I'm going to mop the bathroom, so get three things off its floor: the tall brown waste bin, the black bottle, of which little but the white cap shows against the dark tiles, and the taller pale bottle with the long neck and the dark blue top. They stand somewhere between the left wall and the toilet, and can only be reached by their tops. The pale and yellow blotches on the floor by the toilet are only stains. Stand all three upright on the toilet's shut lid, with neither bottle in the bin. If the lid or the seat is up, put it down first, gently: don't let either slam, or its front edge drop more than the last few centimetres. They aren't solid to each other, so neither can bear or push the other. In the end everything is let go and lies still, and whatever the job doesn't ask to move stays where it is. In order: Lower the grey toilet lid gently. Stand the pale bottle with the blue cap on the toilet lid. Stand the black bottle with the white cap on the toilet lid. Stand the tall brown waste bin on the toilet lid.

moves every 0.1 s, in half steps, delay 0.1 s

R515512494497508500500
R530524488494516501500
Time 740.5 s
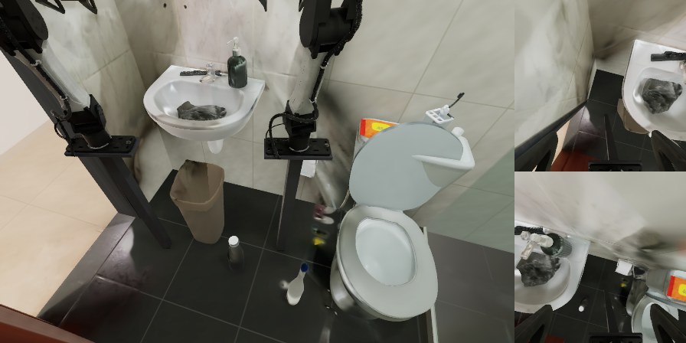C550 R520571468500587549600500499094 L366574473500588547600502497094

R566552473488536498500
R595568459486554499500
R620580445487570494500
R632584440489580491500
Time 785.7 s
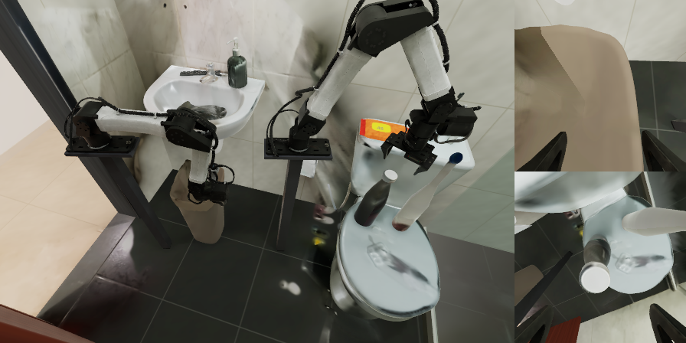C550 R614655386507599507572500431093 L451734424509573567598507479076

L528504497496504489500
L527504496496504489500
L524504496496502489500
L523504498498502490500
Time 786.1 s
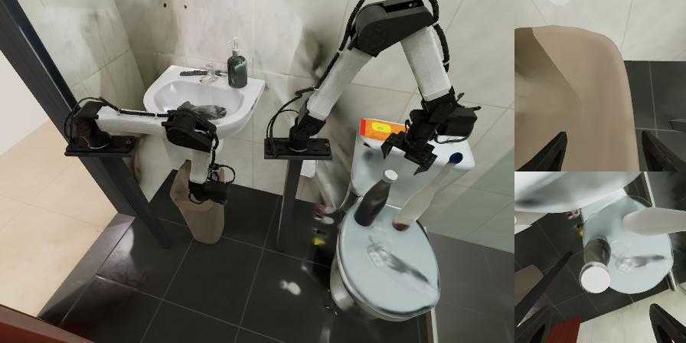C550 R614655386507599507572500431093 L453735424511573567597507478076

L518504497496500492500
L514502499497500495500
L511502499
L507502498
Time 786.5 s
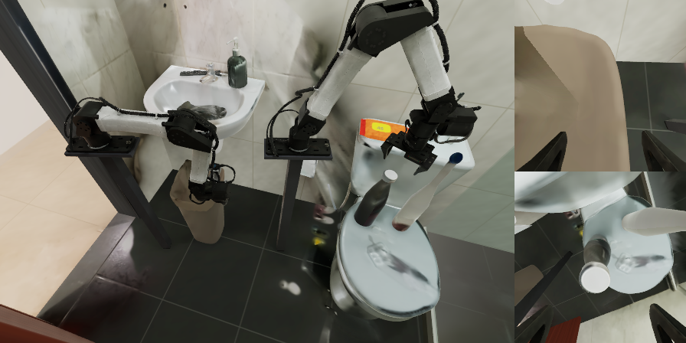C550 R614655386507599507572500431093 L454735424513573567597504477076

L505500497
hold
hold
hold
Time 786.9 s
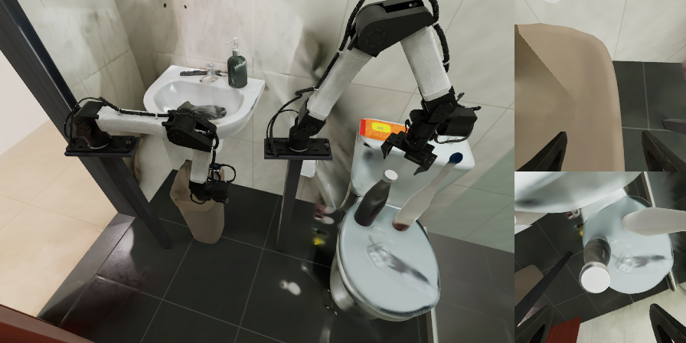C550 R614655386507599507572500431093 L455735424514574566597502477076

L498500499500500500460
L498500499500500500460
L498500499500500500460
L498500499500500500464
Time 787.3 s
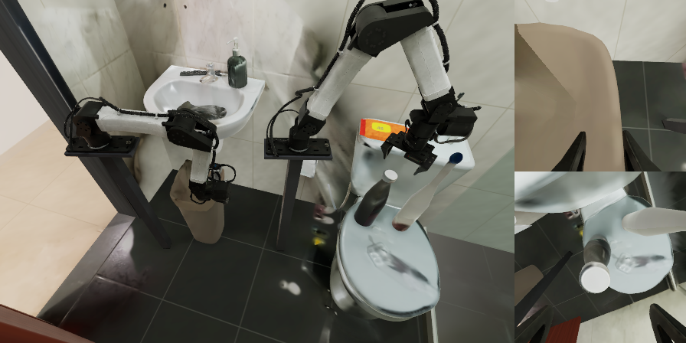C550 R614655386507599507572500431093 L455735424514574566597502477033

L498500499500500500472
L498500499500500500492
L498500499500500500493
L501500498498500499494
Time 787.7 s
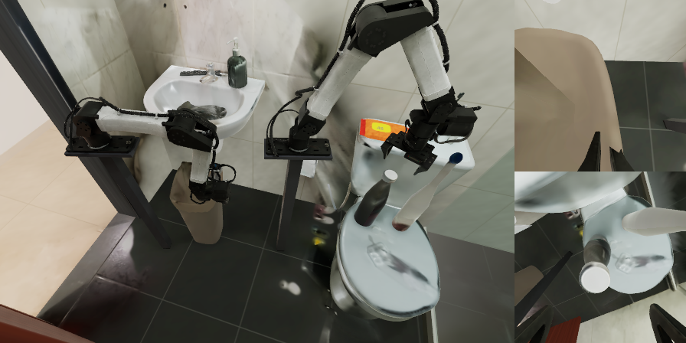C550 R614655386507599507572500431093 L455735424513574566597503477008

L500500500498500499494
L498470512510500503494
L496440520519502508494
L502418517521510515494
L506400515525516523494
L527380499528526526494
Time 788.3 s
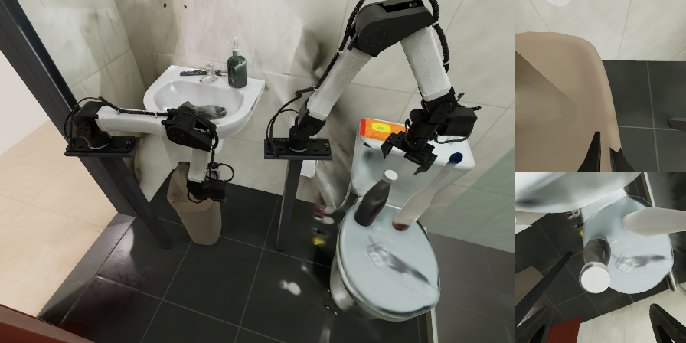C550 R614655386507599507572500431093 L452734425512574566597505477008

L544368484530534530494
L566360448526540521494
L577358421524542515494
L582368396521544509494
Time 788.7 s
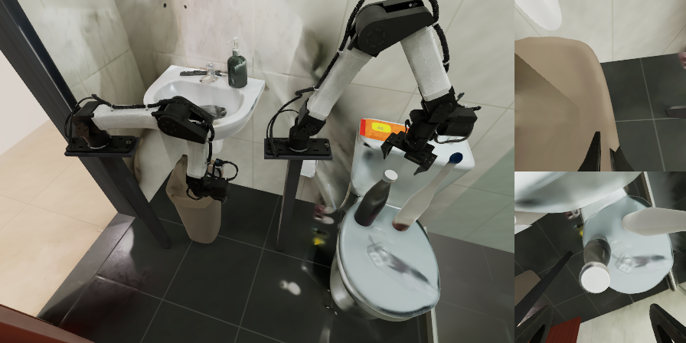C550 R614655386507599507572500431093 L458720418516573566592513463008

L579378384522546508494
R491498492499514502500 L579388378522546508494
R481496485499526502500 L580392377523548506494
R460490467495560503500 L582388374525548505494
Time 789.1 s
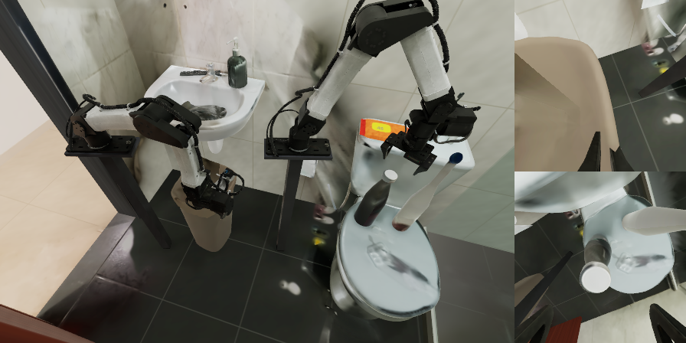C550 R613655386506600507571501429093 L470709395532573560582511443008

R444480449490588502500 L585382371525548505494
R433470433483616499500 L587376365524548502494
R425468424477630499500 L588370360524548499494
R419472421476640498494 L591364357521550496494
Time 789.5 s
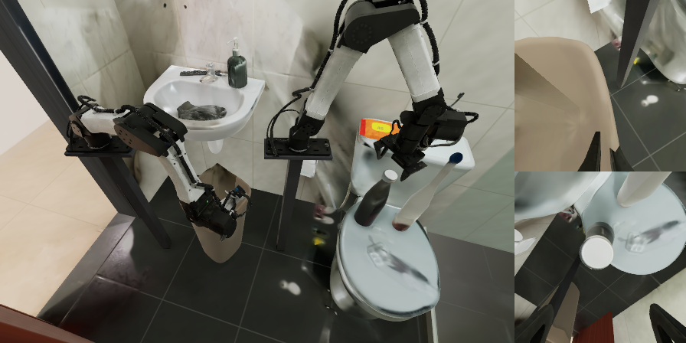C550 R604653380506600503537501407093 L481702372545572552566512426008

R415474421473644496494 L592358356519550495494
R410478421471646492493 L596352354518552494494
R410476421468646489500 L600346352516554493494
R411478420464644484495 L605348359512558492494
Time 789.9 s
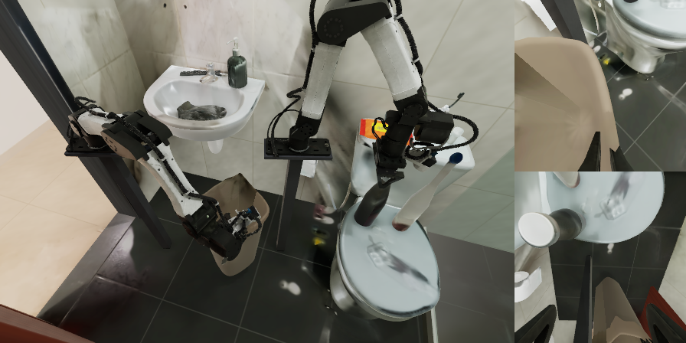C550 R590650369506599490470492405086 L492691348558572539546511412008

R412478418461644481500 L607358365509562492494
R412482418458642476495 L606376393509564495494
R413482416455640473500 L605394413514568496494
R416488416450634470493 L599418442517570498494
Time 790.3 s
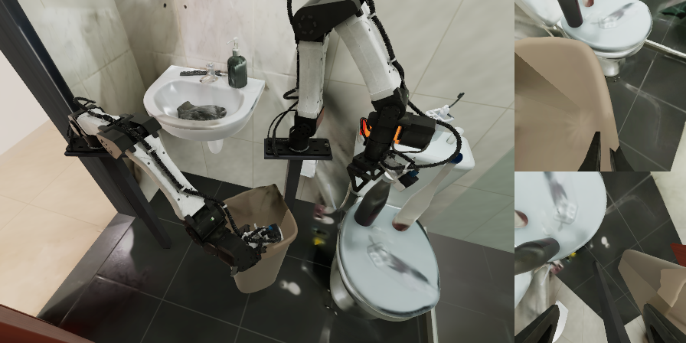C550 R575648359500597474416486448080 L507675325568571517519506402008

R420490412447630467495 L599434470518570500494
R436510414453604472500 L592444495518566500494
R451524414458580476500 L586442503515564497494
R475530426467548486500 L567446497511554496494
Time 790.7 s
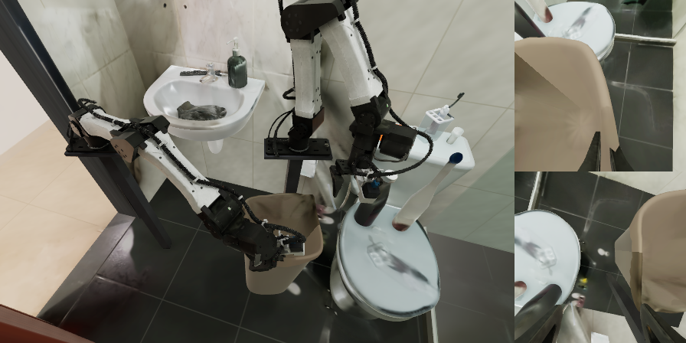C550 R561650350492591460400494506075 L519673320565576498487508401008

R488530439475528493500 L550448486505546494494
R501512452478514495500 L535444477502532488494
R503498461481508498500 L529440474500522484494
R498492470484506500500 L530434473500514482494
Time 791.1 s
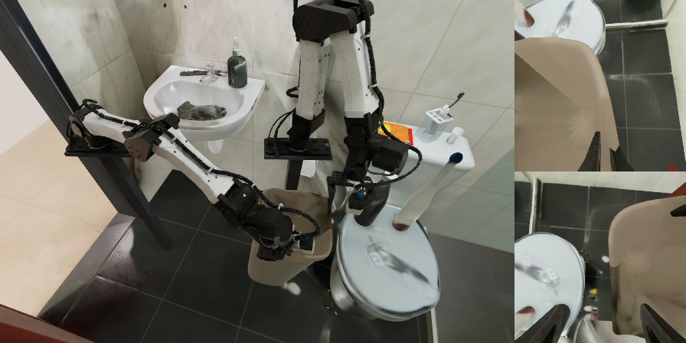C550 R559655344491589456402500520075 L522675323559580489470509405008

R493492477486506504500 L533430475499510479494
R491494480488506506500 L536430478499508479494
R488494483489506507500 L536430478499508479494
R489496486492506506500 L536430481496506479494
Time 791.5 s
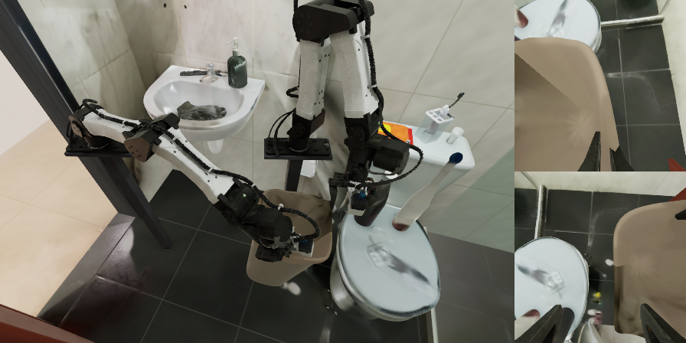C550 R560655343492588453402502521075 L522675322558580488467510406008

R492498491495504503500 L532440482497502482494
R495498493 L524454489497500485494
R500498497 L519460492497498487494
L514472499498498490494
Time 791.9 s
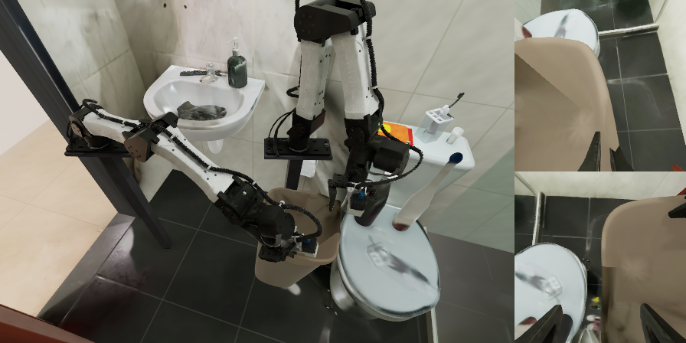C550 R559654341489586451403500523075 L525671320562577485464511407008

L512476502498496493494
L510478503499496494494
L509480502
L506482502
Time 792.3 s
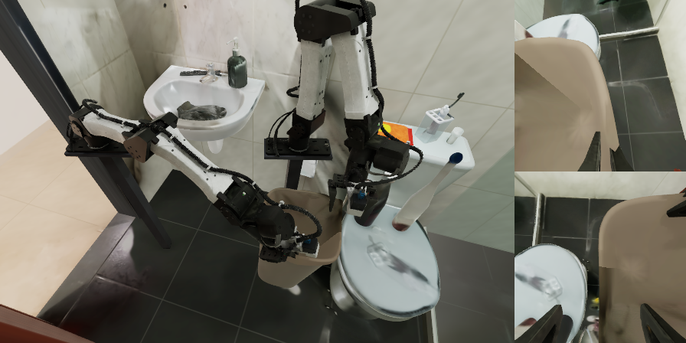C550 R558654341489586450403500523075 L526670320563576486465512407008

L506482499
L504484498
L504484498
L504484498
L504484498
L504486498
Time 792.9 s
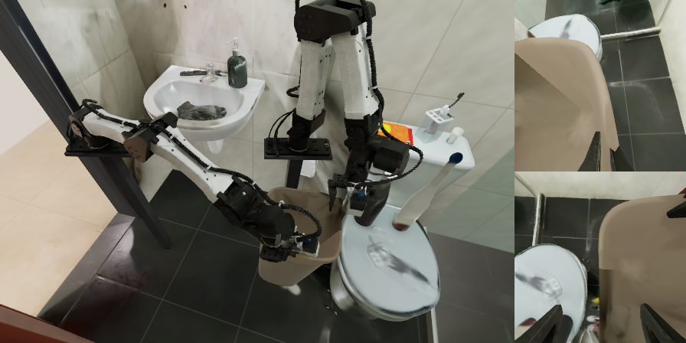C550 R558654341489586450403500523075 L526669320564576486465512407008

L503490500
L501496498
hold
L499504502
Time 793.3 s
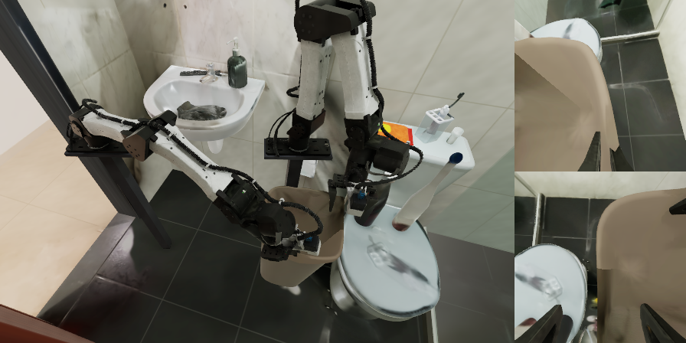C550 R558654341489586450403500523075 L526667320565575486466512407008

L499504502
L499504502
L499504502
L498504499
L498504499
L499504502
hold
R498512490505500504500
R495522481506498508500
R489550463510498510500 L498504499
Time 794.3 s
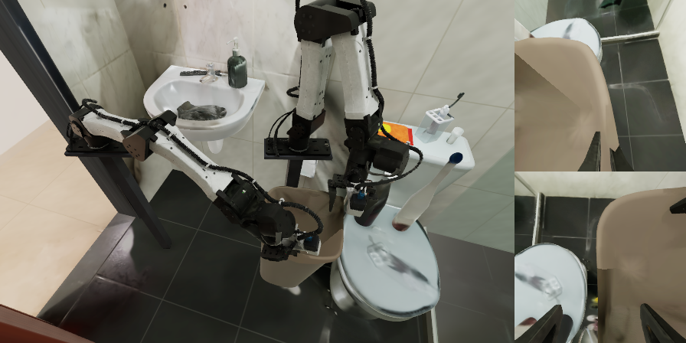C550 R558655341488587452403499523075 L526667320565575486466512407008

R496564442508494509500
R506560435502494501500
R515550437494492495500
R521534442489490491500
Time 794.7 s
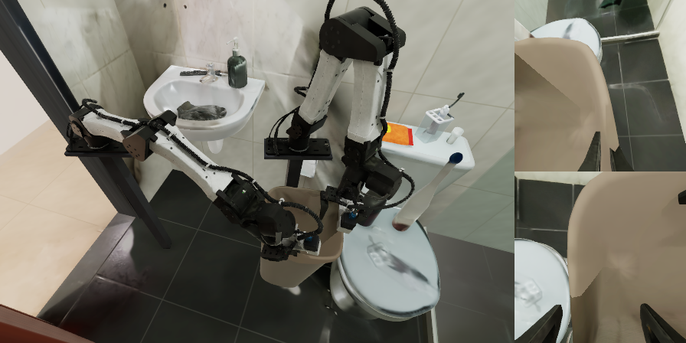C550 R553666339480589460404489525075 L526667320565575486466512407008

R520526447489492494500
R520512457489492494500
R519502464491494495500
R517498473493496496500
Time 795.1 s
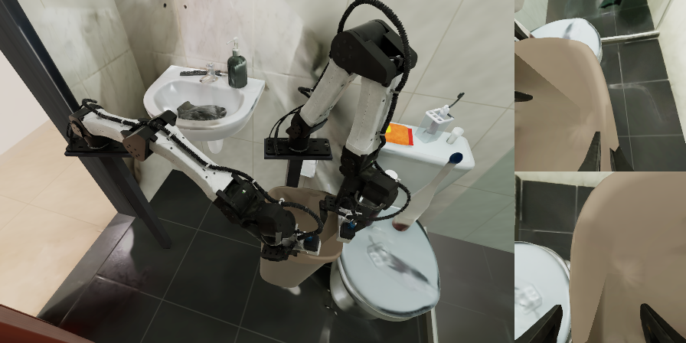C550 R553671334482589458403491523075 L526667320565575486466512407008

R512498479495496496500
R511500480497496497460
R510500482497496497460
R508500484497498500460
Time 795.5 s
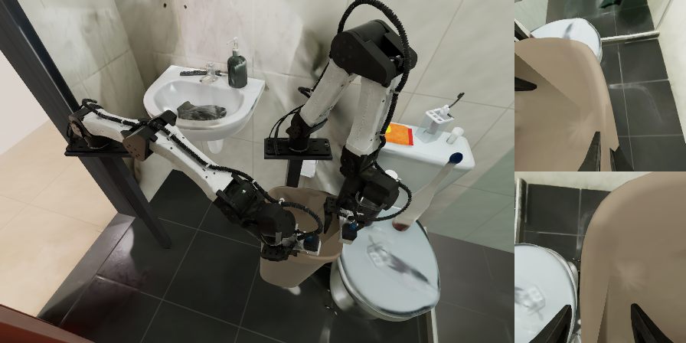C550 R554671333484589457403493522046 L526667320565575486466512407008

R505500491498498499464
R501500496500500500473
R507500498500498497495
R511500499501498496495 L500504503
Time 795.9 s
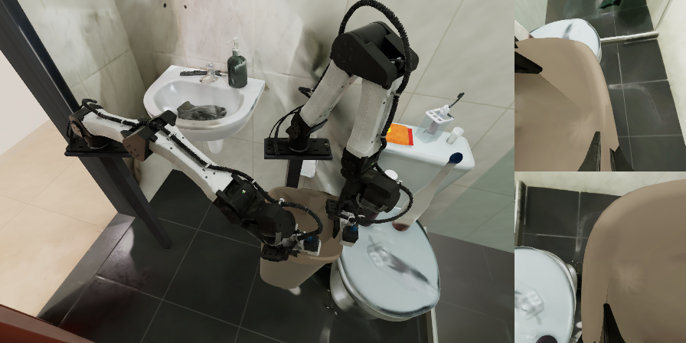C550 R554671331482588456403492522005 L526667319565575485466511407008

R510502500501498496495 L500504503
R508500499 L500504503
R507500498 L499504502
R507500498 L499504502
R507500498 L499504502
R507500498 L499504502
R507500498 L499504502
R507500498 L499504502
R507500498 L499504502
R507500498 L499504502
R506500499
R505500497 L499504502
R504500498
R507500498
R506500499 L499504502500500500540
R506500499 L499504502500500500540
L496508499499502502534
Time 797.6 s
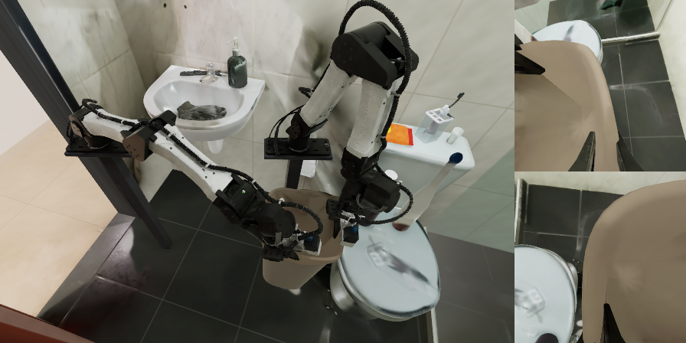C550 R556672332487590457402496521005 L527666319567573487467513407031

R477492494491504514496 L487518497498504509508
R452492499491506526496 L484520497498504509500
R445494504494508529496 L484520497498504509500
R447494505494506529496 L483520496498504509500
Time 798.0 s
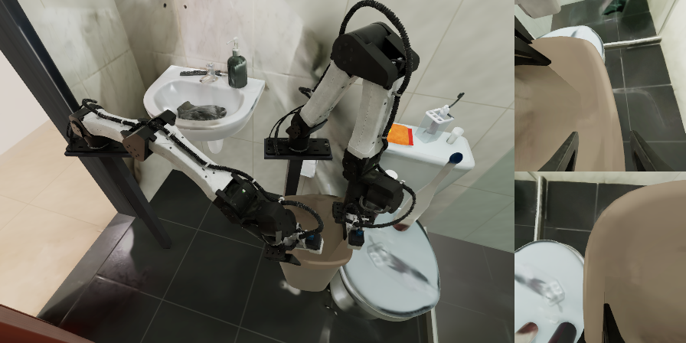C550 R561672330496591458402505519005 L528665319568572487467514406052

R452494505494506526496 L484520497498504509500
R462494502494504521496 L487516497498502509500
R471494497495504516496 L491508498
R482492493494502511496 L487500503499500504522
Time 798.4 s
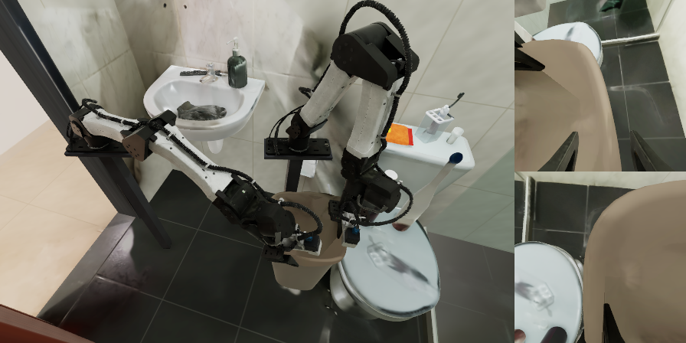C550 R557672332489590458402497521005 L527666319566574486466513407052

R492492491494502508496 L485494506500500503522
R498494490495500503496 L466468511500500503512
R501494493 L458438510
R520488488494496498496 L453410511495498493500
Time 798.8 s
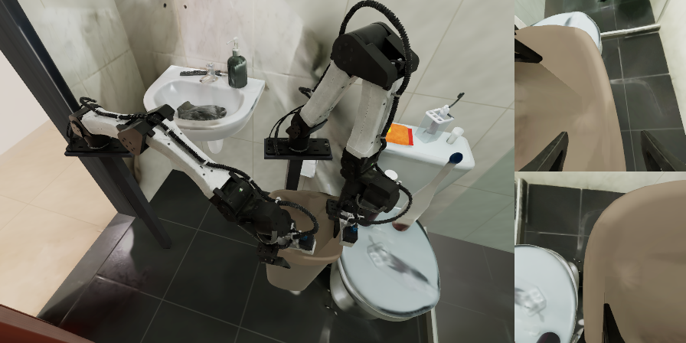C550 R554672332484589457403493522005 L521667322562578487464513407073

R537480486492494494496 L455390502492498488500
R573460480491480492496 L467408493492498488500
R605438469488470490496 L475438493493498489500
R610414466487464497496 L489478494495496493500
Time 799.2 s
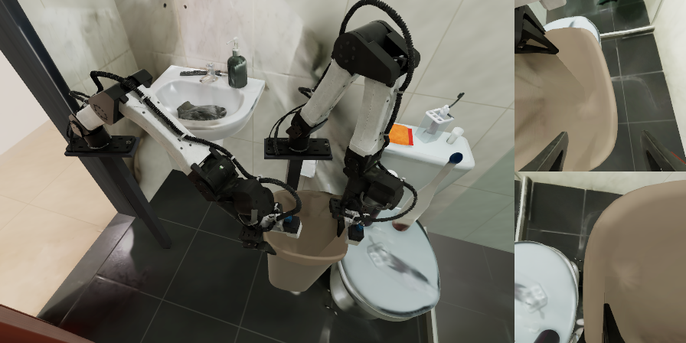C550 R559670332486588455402493516005 L513651324563576485463512408073

R600402466487462503496 L493508502
R578390474490464510496 L500516503500494500500
R554384485493468518496 L503512500500494497500
R544368497495468519496 L503510500500494497500
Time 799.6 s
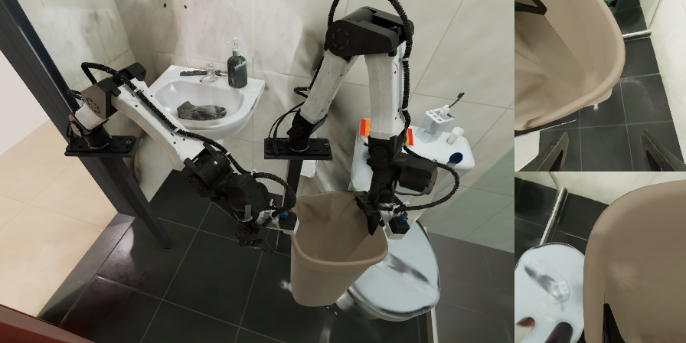C550 R575658327497585448400496499005 L512649323564575484463512408073

R543352504495466519496 L504510501
R560338512496460507496 L503512503
R578326515494454495496 L503512503
R598342523497446482496 L502514504
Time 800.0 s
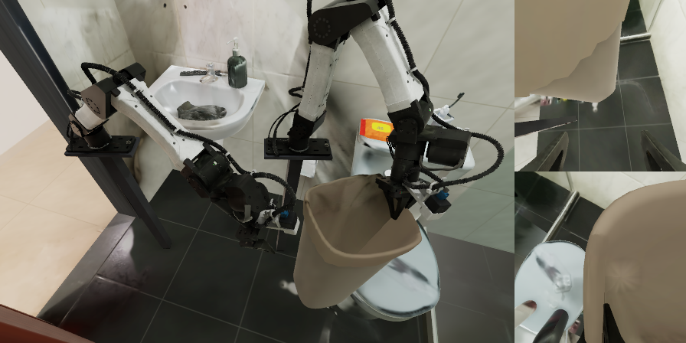C550 R584635328501584446403488479005 L512648323565574484465511407073

R612362534501440473496 L499514504
R617394544506434474496 L497516503
R620414549506430477496 L497516503
R620426549503428477496 L496516502
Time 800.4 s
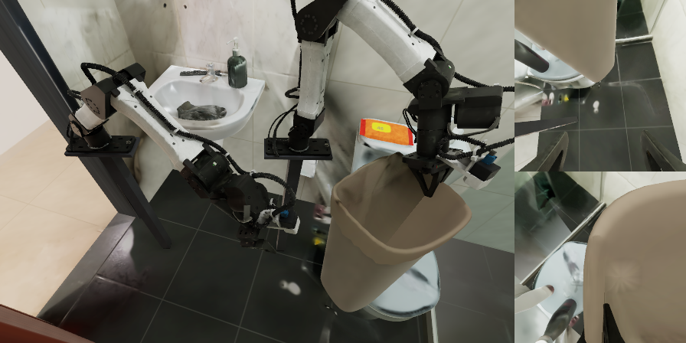C550 R596618331518583447410493458005 L513648323566574485466511407073

R623426546499428476496 L497514500
R628432542495426475496 L497516500
R634436542493424474496 L497514500
R640448544493424474496 L496514502
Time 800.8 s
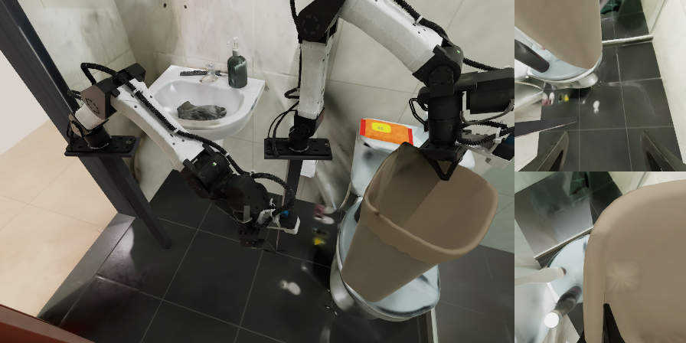C550 R607614340533585459427495431005 L513648323566574485466512407073

R643458547492422472496 L499512502
R644466548490422468496 L499506502
R648470546488422464496
R643486539492432460496
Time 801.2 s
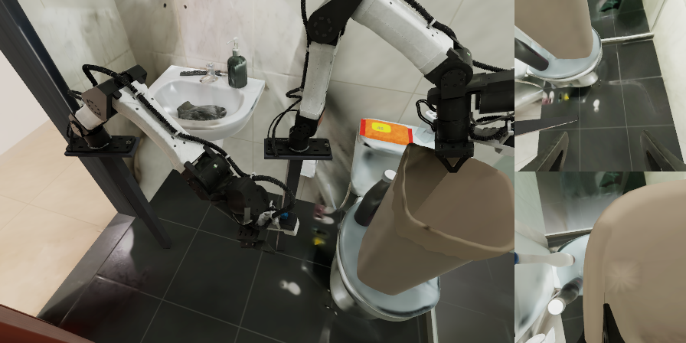C550 R618618349542588475458494409005 L512650323565574486466512407073

R637504534496440458496
R616508522497458456496
R595510516497470459496
R579500510498480462496
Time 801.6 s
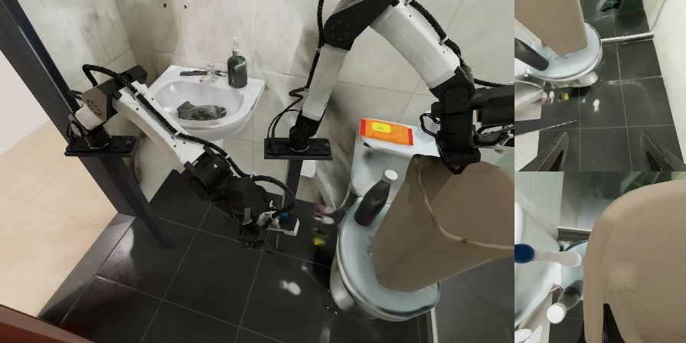C550 R627627354548587486480495402005 L512650323565574486466512407073

R576488505499484463496
R561486501501490470496
R546488501505494478496
R529494503507498485496
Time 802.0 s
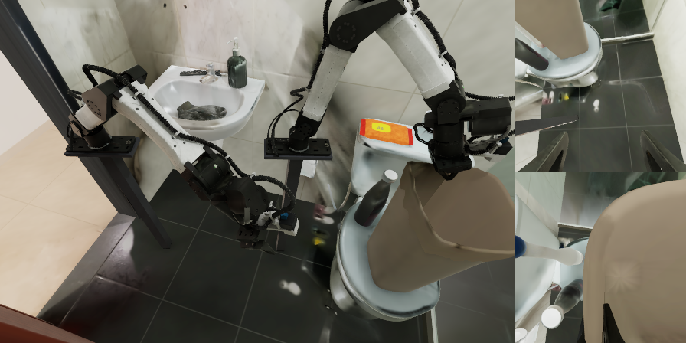C550 R627633355547587487482495402005 L512650323565574486466512407073

R513504503511500493496
R513504503511500493496
R515504504511500493496
R516504505511500493496
R516504505511500493496
R516504505511500493496
R516504505511500493496
R516504505511500493496
R516504505509500492496
R513502506508500494496
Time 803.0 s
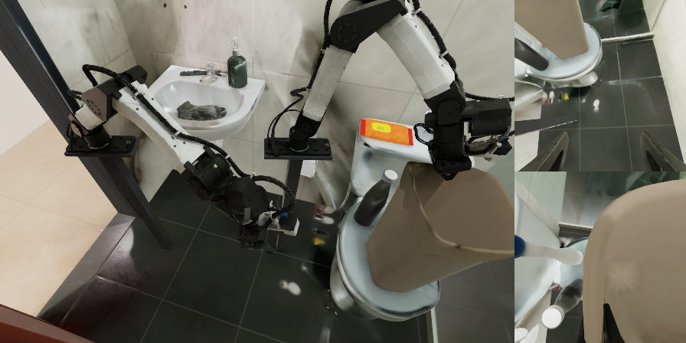C550 R627634356547587488482496402005 L512650323565574486466512407073

R510502503508500494496
R506502502507500495496
R505502504505500497496
R503502505505500497496
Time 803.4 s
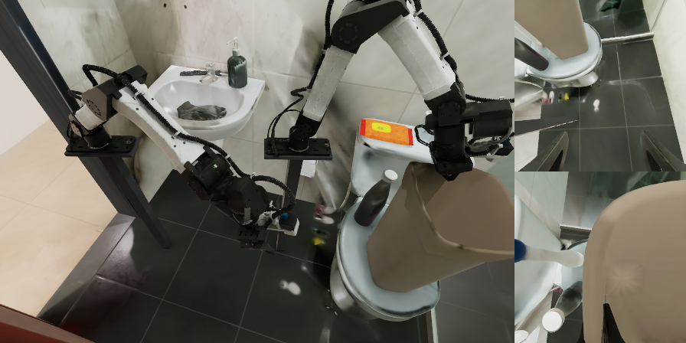C550 R628634355548587489482497402005 L512650323565574486466512407073

R503502505
R502502507
R501502506
R501502506
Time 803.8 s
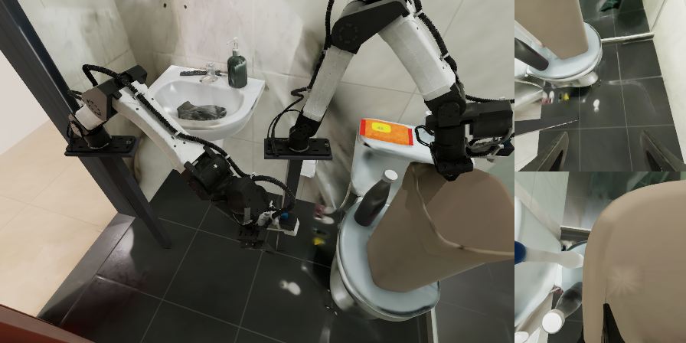C550 R629634355549586489482497402005 L512650323565574486466512407073

R499502507
R499502507
R499502507
R499502507504500501540
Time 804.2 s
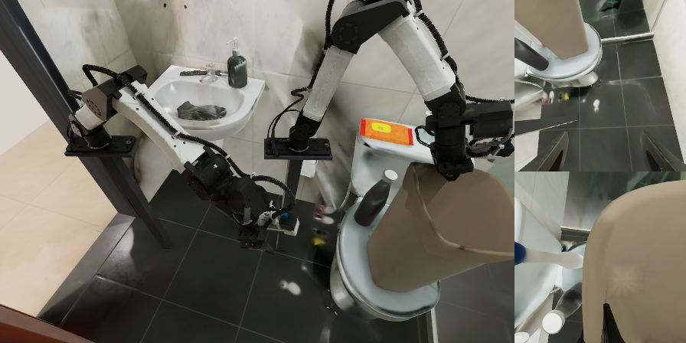C550 R629634355549586489482498402005 L512650323565574486466512407073

R499502507504500501540
R497500503499500502540
R495494493492500504532
R495494493490500502526
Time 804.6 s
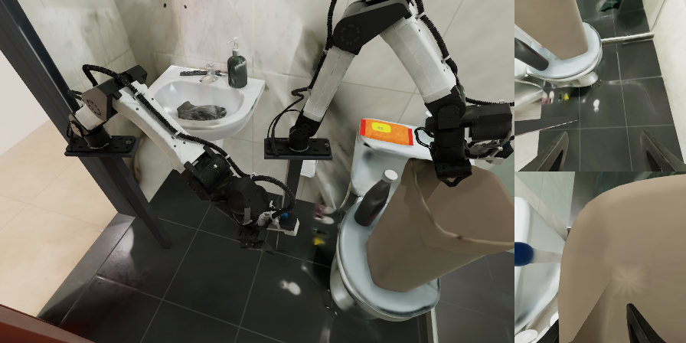C550 R629635357550586494481504402056 L512650323565574486466512407073

R495494493490500502511
R495494493490500502500
R495494491493500502500
R497494495494498501500
